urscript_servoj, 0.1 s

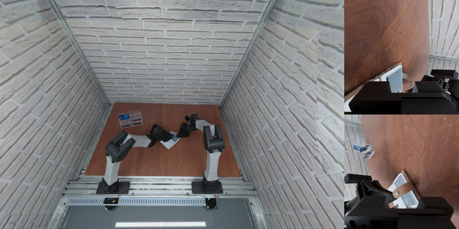R joints 7 121 77 -32 -49 16, 359 -125 47, 7 77 -64, -2 -64 -77, 19. L joints -41 119 62 22 3 -88, 362 -82 43, 58 -57 -58, 41 -41 82, 13. Camera -118 -52 935, 62 -2 -78, -1 -100 2
servoj([0.1170, 2.1133, 1.3515, -0.5636, -0.8517, 0.2843]) # right
rq_move(191) # right
servoj([-0.7124, 2.0790, 1.0749, 0.3858, 0.0534, -1.5276]) # left
rq_move(209) # left

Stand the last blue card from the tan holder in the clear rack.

servoj([0.1167, 2.1156, 1.3517, -0.5579, -0.8490, 0.2852]) # right
rq_move(187) # right
servoj([-0.7133, 2.0801, 1.0784, 0.3882, 0.0496, -1.5291]) # left
rq_move(210) # left
